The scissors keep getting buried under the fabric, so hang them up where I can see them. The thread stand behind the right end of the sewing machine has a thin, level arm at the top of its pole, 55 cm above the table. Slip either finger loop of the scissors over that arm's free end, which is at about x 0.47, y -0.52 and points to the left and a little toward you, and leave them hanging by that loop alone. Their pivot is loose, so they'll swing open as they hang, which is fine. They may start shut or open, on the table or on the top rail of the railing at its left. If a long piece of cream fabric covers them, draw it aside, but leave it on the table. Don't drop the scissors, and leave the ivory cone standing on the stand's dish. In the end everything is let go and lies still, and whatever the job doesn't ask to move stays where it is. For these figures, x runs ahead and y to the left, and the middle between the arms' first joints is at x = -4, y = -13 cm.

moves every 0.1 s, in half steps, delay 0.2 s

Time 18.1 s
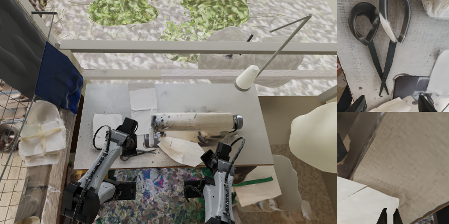C568 R558751284489595529558530425008 L464737295515599506491495599060

L499504486494500501500
L499504490
L497502492
L497502494
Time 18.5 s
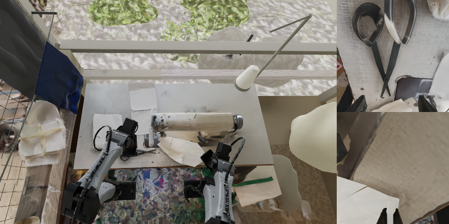C568 R558751284489595529558530425008 L464738294514599504490497599060

L498500496
hold
hold
hold
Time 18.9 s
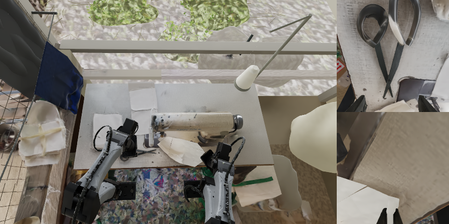C568 R558751284489595529558530425008 L464738293514599503490499600060

hold
R500504498
R500508498
R500508498500500502524
R500510498500500502524
R498510496500500502519
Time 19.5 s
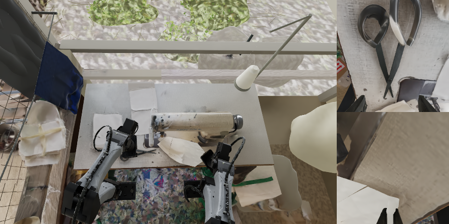C568 R558751284489595530558531425012 L464738293514599503490499600060

R499510494
R499510492
R499512490
R499512490
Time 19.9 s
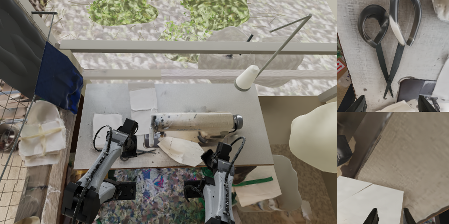C568 R557751285488594531558532425031 L464738293514599503490499600060

R499510492
R501474494498498498500
R503442494500496496500
R504418494503494494500
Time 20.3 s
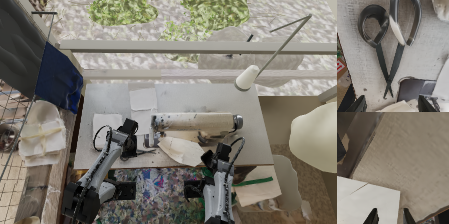C568 R557752283487595529558531425031 L464738293514599503490499600060

R506402497505492492500 L504524498500502500495
R503406488501490490500 L510548495500506502495
R502412482499490492500 L515564493500508504500
R501412484501486486500 L516564501502506502500
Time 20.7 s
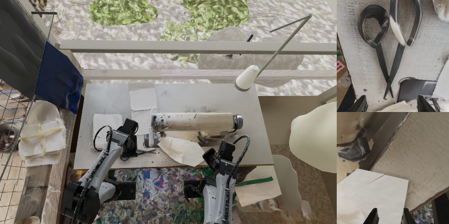C568 R558738285489593534562533429031 L464741291513599501491500600055

R503412486504480482500 L515554513508502499500
R505422490504480480500 L512542519510498499500
R506424495506476476505 L510532519510498499500
R506424499508472473505 L508526519508498499500
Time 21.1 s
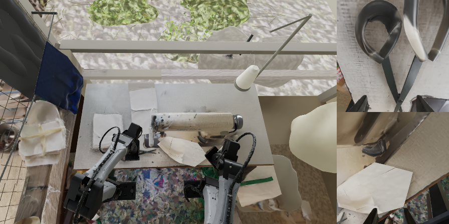C568 R558724285492592538569532435031 L466750289512599498495503600055

R508418503513468469505 L503522516506498499500
R509414509517468467500 L501518512
R511414509517466467500 L501516510
R511418509515468467500 L501514508
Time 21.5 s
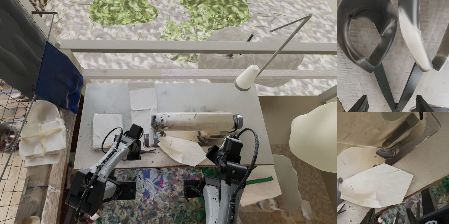C568 R558712287497590545581528449037 L467754290513599499495501600055

R509440507510476475500 L501510508
R508450505508478477500 L499508508
R508458503506482478500 L499508506
R508454505508484481500 L499508506
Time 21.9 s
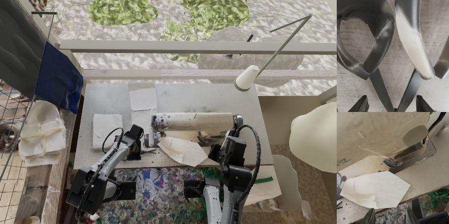C568 R559702288501586551590521463037 L467755291513599500495501600055

R505456506509486483500 L500508504
R506464504507488485500 L500510504
R506468504507490487505 L500510504
R506470504505492488505 L500510504
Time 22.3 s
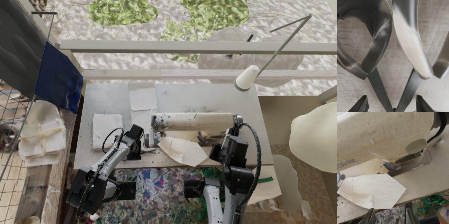C568 R559697289503584554594515471037 L467755291513599500495500600055

R506468504507492489500 L500510504
R506468504507492491500 L498510502
R506472504507494491500 L498510502
R504478504505496492500 L498510500
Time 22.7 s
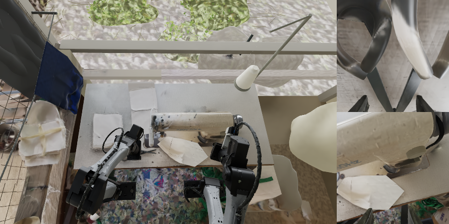C568 R559694289504583556596512475041 L467755291513599500495500600055

R502484502504498494500 L498510500
R504486502 L498510500
R504484502 L498510500
R504484502 L498510500
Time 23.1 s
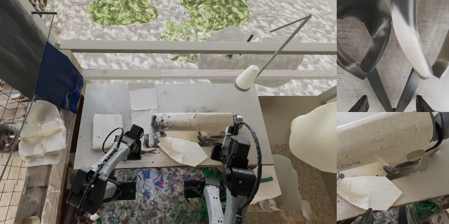C568 R560693290504582557597511477041 L467755291513599500495500600055

R504486502 L498510500
R502492500 L498510500
L498508500
L498510500
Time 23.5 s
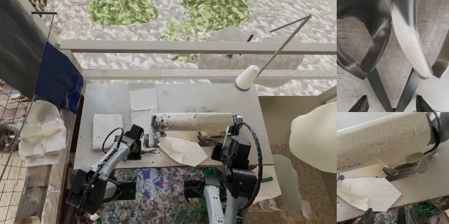C568 R560691290506581558597509477041 L467755291513599500495500600055

L498510500
L498510500
L498510500
L498510500
L498504502
L498498502
L498500502502498502460
L498500500502500502460
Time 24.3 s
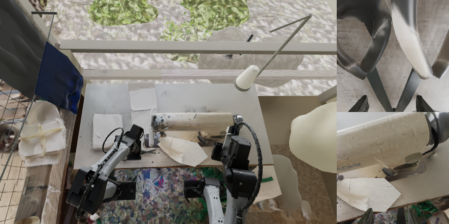C568 R560691290506581558597509477041 L467755291513599500495500600055

L498500500500498502463
L496498500500498502466
L496498500500498502466
L496500500500498502466
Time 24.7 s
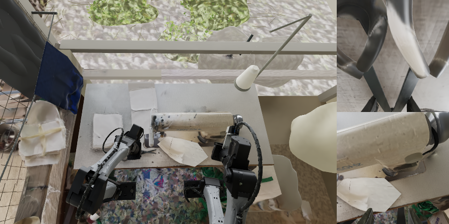C568 R560691290506581558597509477041 L467755292514599501495499600034

L494486499
L492472499
L490446499
L488418499
L491410507
L491416507
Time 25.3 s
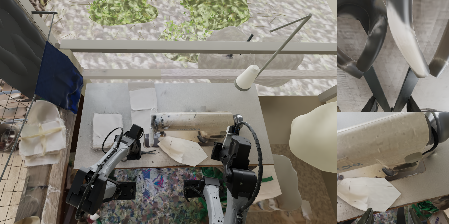C568 R560691290506581558597509477041 L466752290513599499494502600034

L490446499
L490466495
L492474499
L496474506
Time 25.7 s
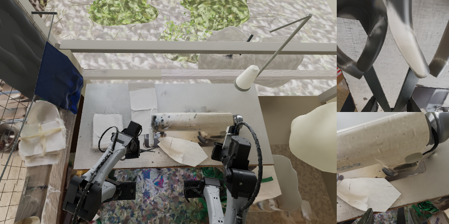C568 R560691290506581558597509477041 L466745291513599499493501600034

L499474510506504499490
L499474512508504499490
L499478512508502499490
L499486508
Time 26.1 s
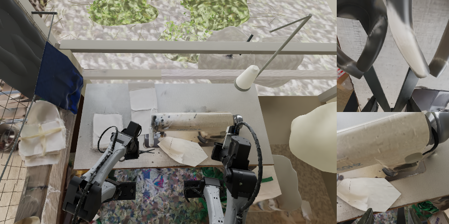C568 R560691290506581558597509477041 L465744290512599499493502600034

L498494502
hold
hold
hold
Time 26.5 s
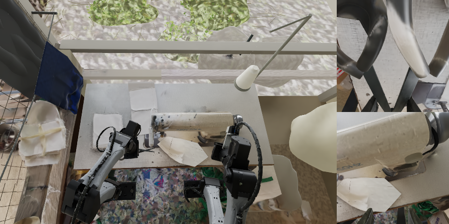C568 R560691290506581558597509477041 L465741291513599501494500600034

hold
L485474509510512497490
L471450514521524492490
L473452512519522492490
L473446510523530492490
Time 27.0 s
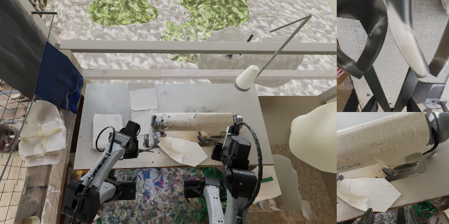C568 R560691290506581558597509477041 L463739292514599505496496600034

L473446506521538490490
L480458504517532491490
L477446510521536490490
L479440512525542488490
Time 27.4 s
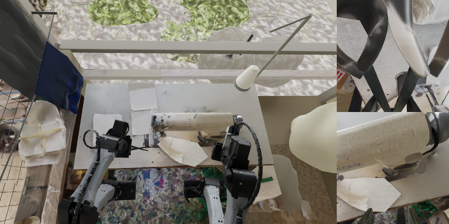C568 R560691290506581558597509477041 L456729294517597516506483598034

L487452511519534488490
L489442517527538488490
L492436519529544486490
L495420530535548485490
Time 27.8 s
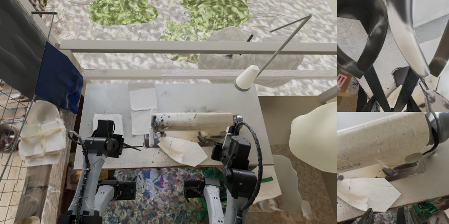C568 R560691290506581558597509477041 L451722294522595521519475595034

L497408538543550486490
L514406543545552486490
L524408544543552486490
L527436538533542487490
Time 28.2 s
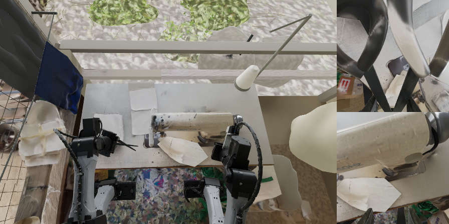C568 R560691290506581558597509477041 L447709298531590532533459585034

L532436543533538487490
L536432547535536487490
L534432547535532487490
R501494508504498500500 L539424556539532487490
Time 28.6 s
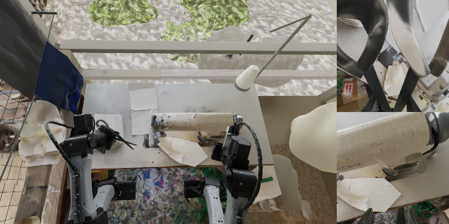C568 R560691290506581558597509477041 L449699301539585536545449573034

R501488516510494501500 L545420556541534487490
R500484520512492501500 L543426556537532487490
R501472536520486500500 L549420558541534487490
R500462548528482500500 L555416561543534488490
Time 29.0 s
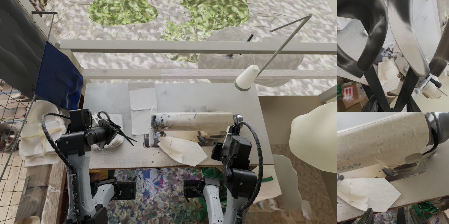C568 R561691290506580559597510478041 L452690306545579542551439560034

R500460550530480501500 L553422557543532488490
R497456556532478501500 L559418559545534488490
R495456558534474499500 L565414564549534486490
R493458556532476499500 L565414564549532488490
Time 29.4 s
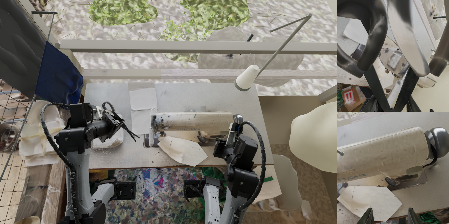C568 R562686295502573568598513484041 L458681310552573545556432548034

R495458558534474499500 L571412564551532486490
R495460558534474499500 L577410565553530486490
R497464556532476501500 L579410565553530486490
R496468552530476501500 L585408563553528486490
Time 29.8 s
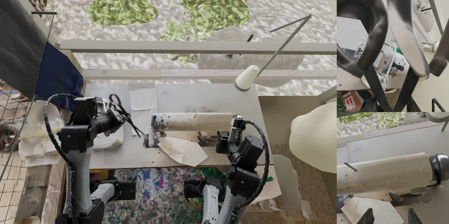C568 R562680301497563578599514493041 L464675314558567547559426534034

R496468550530476501500 L589408564556526485490
R496466548532476501500 L593406562556526485490
R495476536524480500500 L569418556549518486490
R495474534524480500500 L569418558549516486490
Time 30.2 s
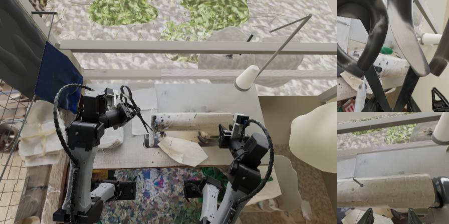C568 R562674308489550586599514504041 L477667318566558547560421513034

R495472532526480500500 L577418557551514486490
R499470534528480500500 L592412556553516486490
R498480528522482500500 L578416549549516486490
R498476528524482498500 L578412551549512486490
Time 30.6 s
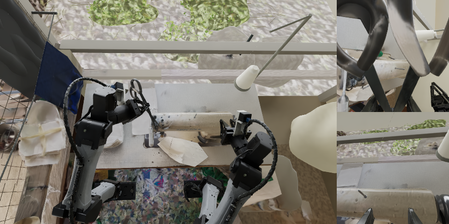C568 R562670311484542590598514511041 L485664321569553549560420503034

R498474526526480498500 L582412549552512484490
R500470528528480498500 L596408550556514485490
R500478522522482500500 L583414543550514482490
R498476522524482500500 L582410545550512482490
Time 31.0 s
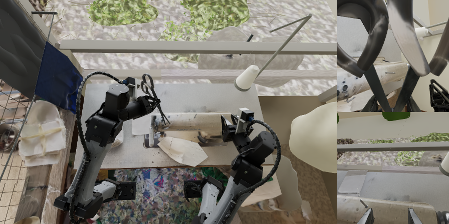C568 R562666314477530593597512520041 L497660324573548549559420489034

R498474520524482500500 L587406543552512480490
R498472520528480502500 L599398543556512481490
R499476516522484502500 L585406533552512480490
R499474512524484502500 L583406533552512480490
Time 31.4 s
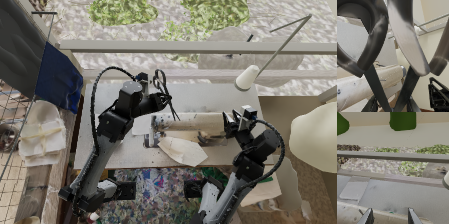C568 R563663317471522593596510527041 L506658328575544550558421481034

R499470512524482502500 L585402535554512479490
R501470512526482502500 L599394539558514479490
R501478510520484502500 L584400531554514479490
R499478510522484502500 L586402527554516479490
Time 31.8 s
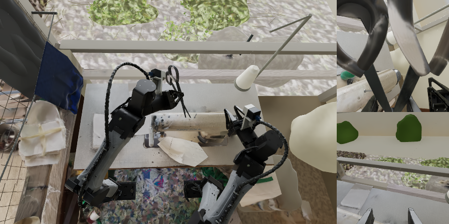C568 R563658319465511593594506534041 L517655330578538550556423470034

R499474510524484502500 L586398525554514479490
R501472510526482502500 L598390528558516477490
R503478508520486502500 L582398523552514476490
R503474506522488500500 L583404517550514478490
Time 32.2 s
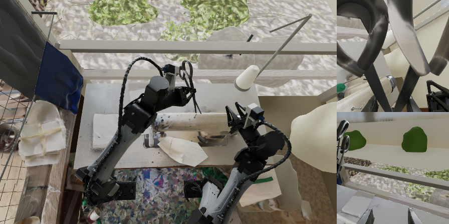C568 R563654321457499590590503543041 L530651335581531549554427457034

R502474504522488500500 L577406515548514478490
R504478504520488500500 L579400517550514476490
R504482504518490502500 L571406512548514476490
R502486502516492501500 L561414509544512478490
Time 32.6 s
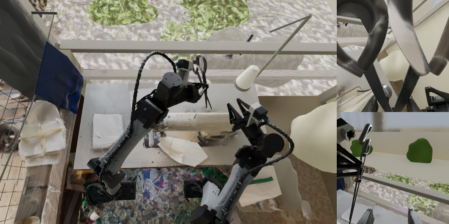C568 R563649322451490587587497549041 L541647337585525547550431447034

R502490502512492501500 L552416506540510477490
R504494502510494503500 L546416504538510477490
R504500504506496503500 L540418501536508479490
R506504503504496504500 L536422501536508479490
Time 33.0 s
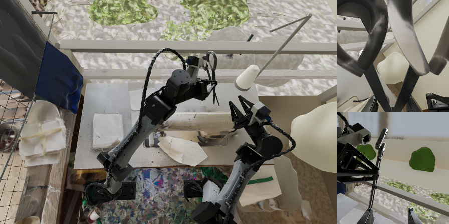C568 R563646322448483584585493552041 L547645339586521546547434441034

R506506504504496504500 L534428501534508481490
R507508507502496504500 L534436499532508481490
R507510507501498506500 L536438501530510482490
R508512505 L532442499528508482490
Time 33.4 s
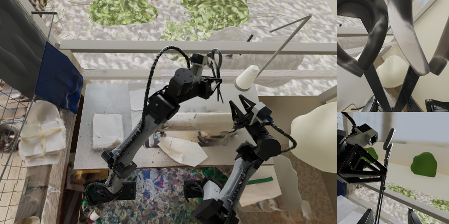C568 R563644322446480582584490554041 L550642339587517546545437437034

R508514505 L526440496526508482490
R509516507496500506500 L519446494523508484490
R509518509494502505500 L519444492524508482490
R511520509493502507500 L519446494524508482490
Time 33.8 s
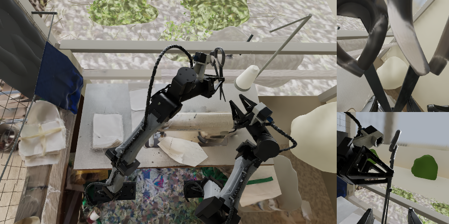C568 R562643322445478580583488554041 L552641340588516545545438436034

R509518509494502505500 L519448494524506482490
R507514507496502504500 L518448496524506482490
R506506504 L516450497521506484490
R504502502 L510456501517504485490
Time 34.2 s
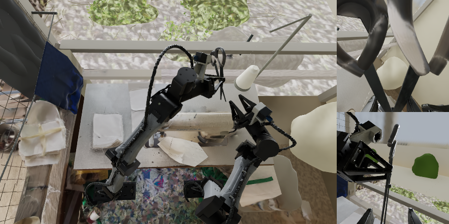C568 R563645323445479581583491554041 L553640339588514545544439434034

L506464503513502487490
L502464502511502487490
L498462500511500489490
L498470498509500491490
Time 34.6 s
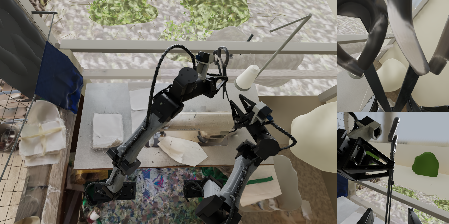C568 R563646323445480581584492554041 L554639340589511544541441431034

L498482498504500494490
L496490500
L496498500
hold
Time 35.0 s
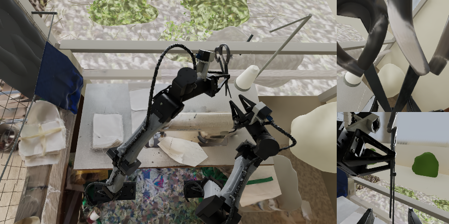C568 R563646323445480581584492554041 L555635340590504544538442428034

L498502496
L498504498
L498502498
hold
L496498498
L496498498
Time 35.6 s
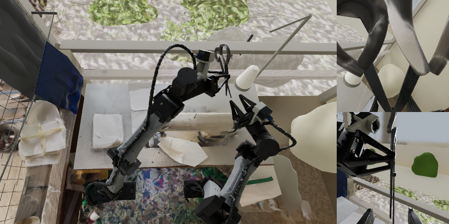C568 R563645323446480581584492554041 L555635340590504544538442428034

L496498498
L498498496
R486490523500500500491 L496498498
R472480548500500500491 L496498498
R467474553500500500495 L496498498
R469470558502502500493 L498498496
R473476558500506500493 L498496496
